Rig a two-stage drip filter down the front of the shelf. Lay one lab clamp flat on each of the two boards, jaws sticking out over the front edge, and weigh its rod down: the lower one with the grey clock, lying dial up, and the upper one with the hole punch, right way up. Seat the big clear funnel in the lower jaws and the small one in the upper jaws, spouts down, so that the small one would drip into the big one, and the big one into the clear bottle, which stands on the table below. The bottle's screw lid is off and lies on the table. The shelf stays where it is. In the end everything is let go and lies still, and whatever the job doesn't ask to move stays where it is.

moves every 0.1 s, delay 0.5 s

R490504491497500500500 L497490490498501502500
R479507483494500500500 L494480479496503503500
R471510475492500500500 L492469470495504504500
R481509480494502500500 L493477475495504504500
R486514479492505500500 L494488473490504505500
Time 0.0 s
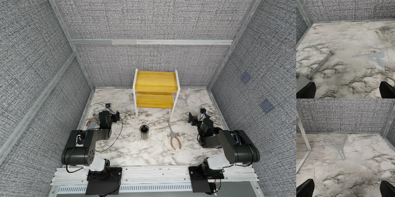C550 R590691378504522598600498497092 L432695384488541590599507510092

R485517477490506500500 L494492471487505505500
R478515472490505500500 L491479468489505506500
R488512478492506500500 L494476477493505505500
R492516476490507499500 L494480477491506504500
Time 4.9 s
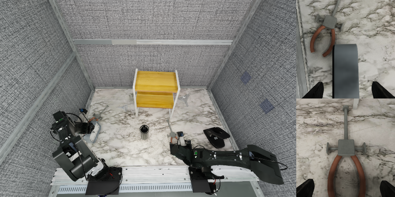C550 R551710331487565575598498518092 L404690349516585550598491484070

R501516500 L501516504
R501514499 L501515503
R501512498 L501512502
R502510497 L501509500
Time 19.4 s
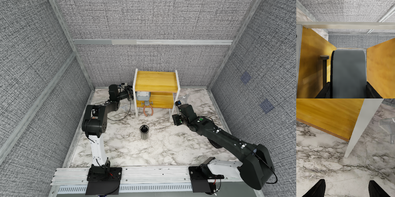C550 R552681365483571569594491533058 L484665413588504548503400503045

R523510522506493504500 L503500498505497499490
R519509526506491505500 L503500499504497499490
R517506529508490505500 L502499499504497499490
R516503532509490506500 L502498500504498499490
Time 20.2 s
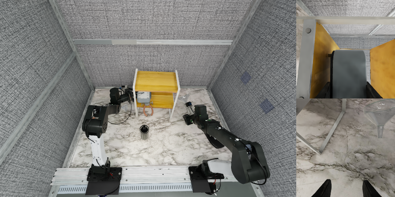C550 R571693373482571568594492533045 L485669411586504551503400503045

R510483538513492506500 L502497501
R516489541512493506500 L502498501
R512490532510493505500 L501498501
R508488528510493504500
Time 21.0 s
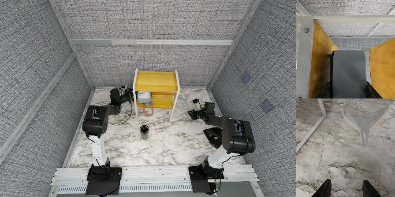C550 R588703390471565570592500538045 L485669411585502553502400500045

R503487516507495503500
R502487515507495503500
R503488515506495503500
R502489514506496503500
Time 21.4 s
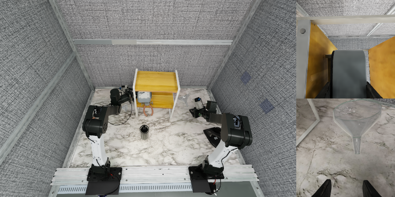C550 R591705396468562572592501540045 L485668411585501553502400499045

R502490514506496502500
R500489511505496502500
R499488510505496502500
R499487508505497502500
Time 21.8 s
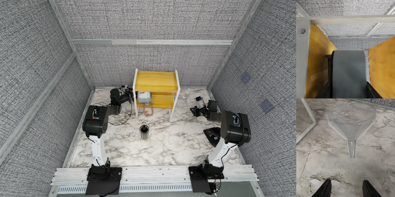C550 R593705399466559573591502542045 L485668411585501553502400499045

R498488507504497502500
R498488506504497501500
R498489506504497501500
R499490505504498501500
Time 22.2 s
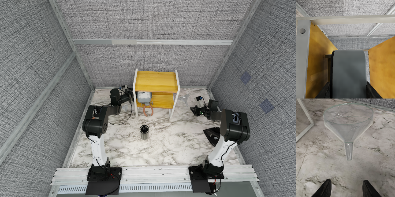C550 R595706401464558573591502542045 L485668411585501553502400499045

R499494503502498501500
R499496502
R500498501
hold
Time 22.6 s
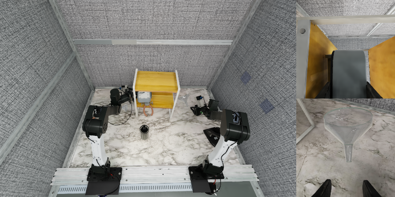C550 R595705402463557574590502543045 L485668411585501553502400499045

R500503498
R500503498
R500503498
R500503498
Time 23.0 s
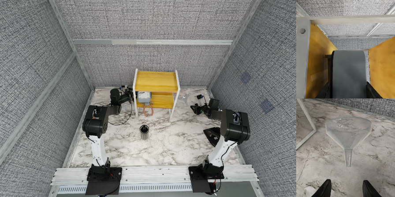C550 R594702403462554575589501545045 L485668411585501553502400499045

R500503498
R500502499
R500502499
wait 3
L500500500500500500515
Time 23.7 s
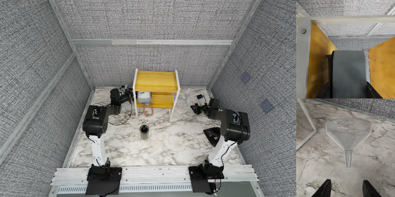C550 R594702403461554574589502545045 L485668411585501553502400500045

L500500500500500500515
L500500500500500500514
L500505500
L500505500
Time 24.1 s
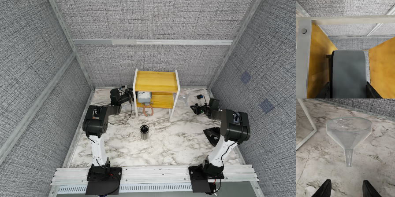C550 R594702403461555574589502545045 L485668411585501553502400500045

L500505500
R497509509 L493505502498499501500
R493517517 L485505505498497501500
R490523525 L476504508498495501500
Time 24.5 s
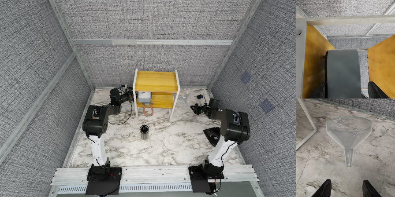C550 R594703403461555574589502545045 L485667411585500553501400498059

R488519531503501499500 L469504510498493501500
R488512533505501499500 L458501512499491502500
R490508533506501499500 L453499511500490503500
R494501525506502500500 L464498507501493503500
R494501523505502500500 L466499496502494508500
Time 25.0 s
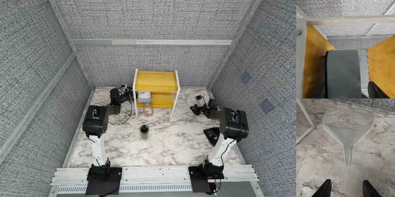C550 R594708404461557572589504545044 L485667411584500554501400498059

R492501522504502500500 L466500487504496514500
R493499520504501500500 L473499485504497512500
R494497514503501500500 L471502480504498516500
R497494509503501500500 L472509474504499520500
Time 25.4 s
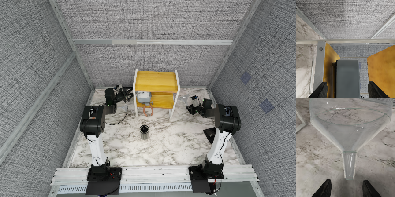C550 R591716411460558571589504546044 L474669414580502560502400501059

R498494507503502500500 L477511475502500517500
R498494507503501500500 L472511473503499519500
R498495506 L471514472503500521500
R498496505 L476514474502500518500
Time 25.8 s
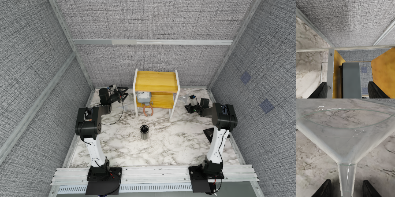C550 R589719416461557572589503546044 L463669414575508566513401498059

R498497504 L473514473502500520500
R499497502 L472516470502500522500
L475515473501499519500
L472516472502499520500
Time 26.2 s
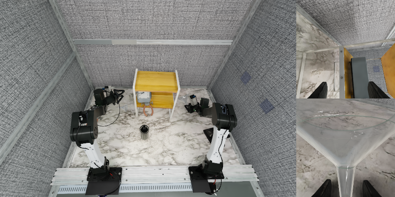C550 R589719417461556573589503545044 L455671408571519568530405496059

L471518471503499521500
L474517473502499518500
L472517472503498519500
L471517471503498521500
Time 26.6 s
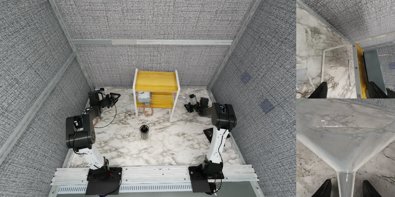C550 R588718418461555574589502545044 L446675402565530570547412493059

L474515473503499519500
L471515473504498519510
L470517472504499520510
L473517473503499518505
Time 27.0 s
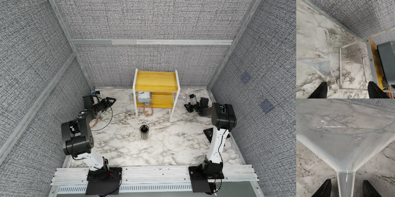C550 R588718418461554574589502545044 L438679395557539572563422492059

L472517473504499520506
L471517473505499521506
L473516474505499519500
L471515475506499520506
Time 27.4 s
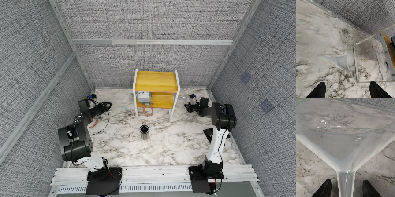C550 R588718418461554574589502545044 L429683388548546575576435491066

L469514475507499522506
L471512477507499520500
L470512477508499521507
L471511479508500521507
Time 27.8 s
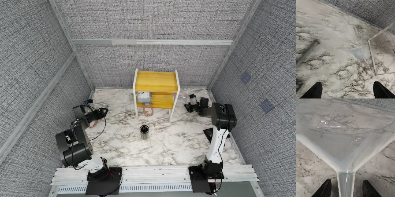C550 R588718418461554574589502545044 L420690380537551577586450492074

L472510479507500521500
L481504487506501516500
L485503489505501514506
L487503489505501512506
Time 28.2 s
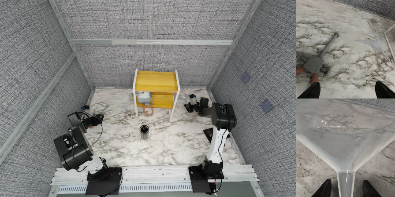C550 R588718418461554574589502545044 L411696373526554580594466493081

L487506487504500511500
L489506488503500509500
L492506491503501507500
L493506492502501506500
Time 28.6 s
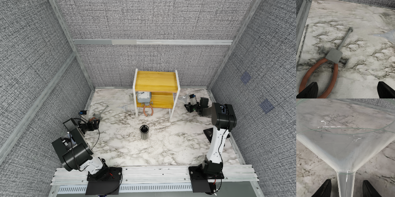C550 R588718418461554574589502545044 L403700367516553583598482493087

L495507491502501505500
L496507491502501504500
L497507491502500503500
L499506493
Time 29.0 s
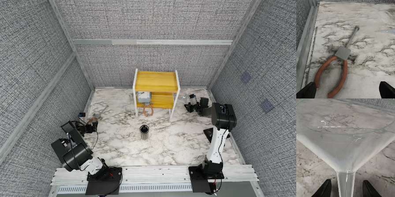C550 R588718418461554574589502545044 L399701365510552585599492493091

L501504494
L502503496
L503503496
L504504496
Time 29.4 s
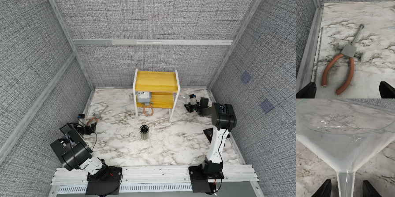C550 R588718418461554574589502545044 L396702363506551586600498494091

L504504496
L504503496
L503502497
L502500499
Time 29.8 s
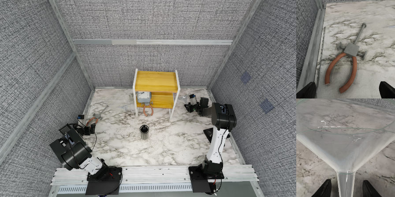C550 R588718418461554574589502545044 L394702363504550586600501494091

hold
hold
hold
hold
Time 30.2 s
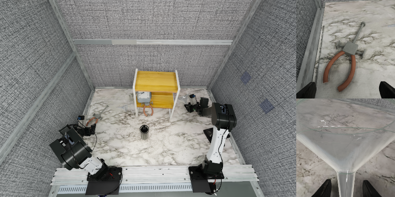C550 R588718418461555574589502545044 L395703362505550586600500494091

R500500500500500500460
R500500500500500500460
R500500500500500500476
R500500500500500500479
R500500500500500500479
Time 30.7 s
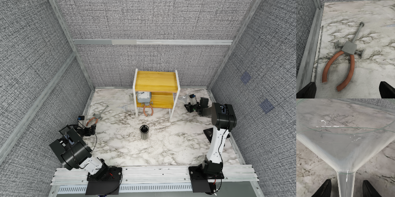C550 R588718418461555574589502545044 L396703362506550586600499493091

R500500500500500500479
R499483496501503500490
R498467492502505500490
R497464481506512500490
